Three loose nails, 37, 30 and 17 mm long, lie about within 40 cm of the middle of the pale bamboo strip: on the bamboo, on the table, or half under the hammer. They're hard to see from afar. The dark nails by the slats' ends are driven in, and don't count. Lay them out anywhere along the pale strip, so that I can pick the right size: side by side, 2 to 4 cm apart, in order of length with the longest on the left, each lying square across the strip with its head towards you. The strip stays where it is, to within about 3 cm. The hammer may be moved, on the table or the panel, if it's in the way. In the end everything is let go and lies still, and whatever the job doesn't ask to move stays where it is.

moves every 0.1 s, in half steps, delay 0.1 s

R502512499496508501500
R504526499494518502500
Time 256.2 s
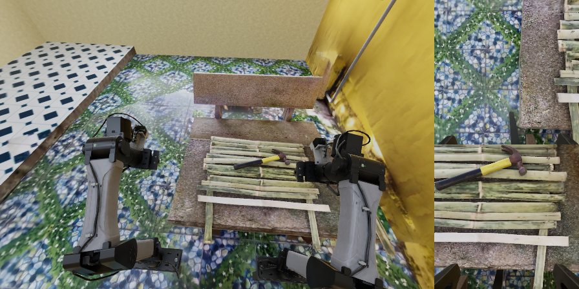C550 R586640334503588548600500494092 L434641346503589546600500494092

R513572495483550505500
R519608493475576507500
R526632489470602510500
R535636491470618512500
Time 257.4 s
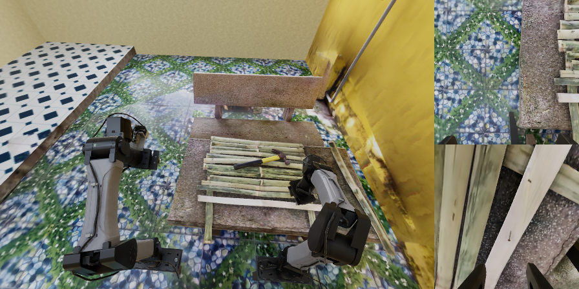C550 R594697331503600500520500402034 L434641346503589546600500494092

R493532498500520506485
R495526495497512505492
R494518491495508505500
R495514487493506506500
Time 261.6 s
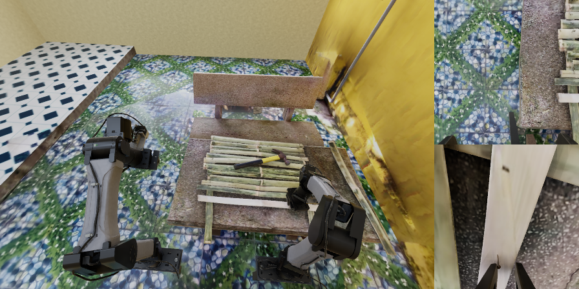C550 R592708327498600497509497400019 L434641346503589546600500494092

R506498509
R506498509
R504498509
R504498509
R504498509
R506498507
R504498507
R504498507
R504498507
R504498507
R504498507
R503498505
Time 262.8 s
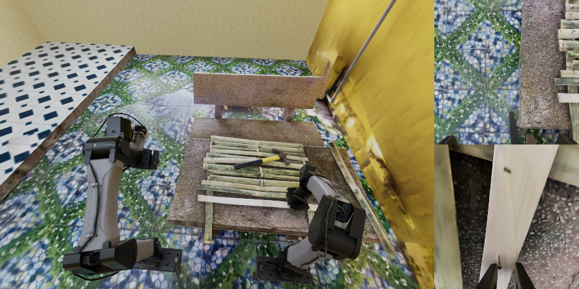C550 R592708328499600498509498400019 L434641346503589546600500494092

hold
hold
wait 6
R502498501502500499482
R502498501502500499482
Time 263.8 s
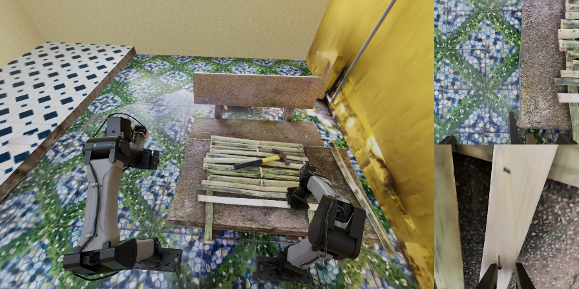C550 R593708329500600499509499400006 L434641346503589546600500494092

R497500497499500502495
R494500493
R494500493
R494500493
R494494493
R494488493
R486466493497486503498
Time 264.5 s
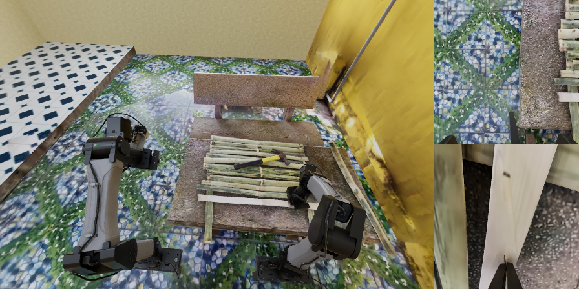C550 R593708329500600500509500400003 L434641346503589546600500494092

R476446494497474503498
R436442494497442503498
R394446480492414502498
R358462462484392502498
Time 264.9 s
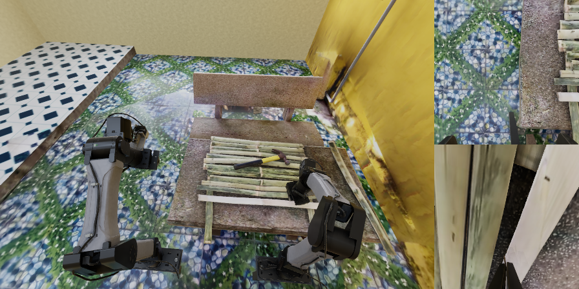C550 R590703336502600506524505403003 L434641346503589546600500494092

R354474453482384501498
R363484449479384499498
R371486449481386499498
R392488452483400496498
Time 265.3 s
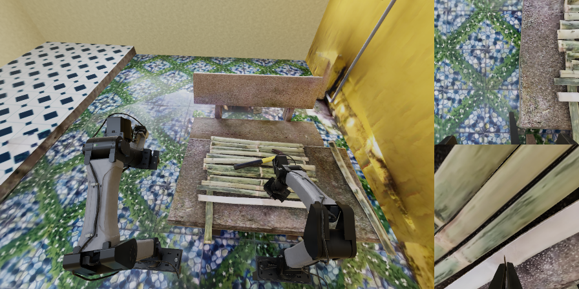C550 R566701337500600507575505434003 L434641346503589546600500494092

R410492457483410496498
R435504457482428494498
R454516456480438493498
R470524456480452495498
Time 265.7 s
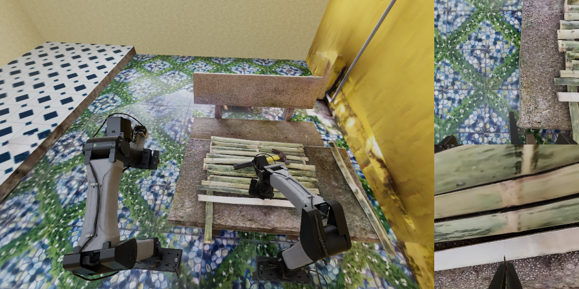C550 R550700337498600507596504473003 L434641346503589546600500494092

R482526463484460494498
R491524467486472495498
R497526464484482496498
R504526460484490496498
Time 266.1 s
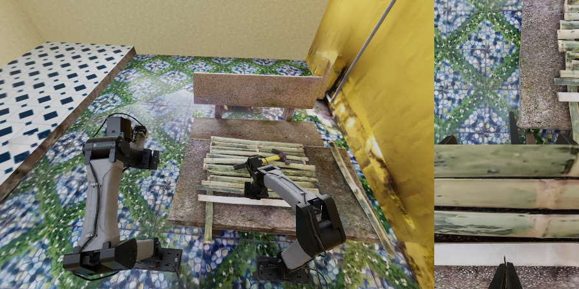C550 R546703337498600507599503490003 L434641346503589546600500494092

R507528455482494494498
R508524450480494495498
R508522450480494495498
R510518450480494495498
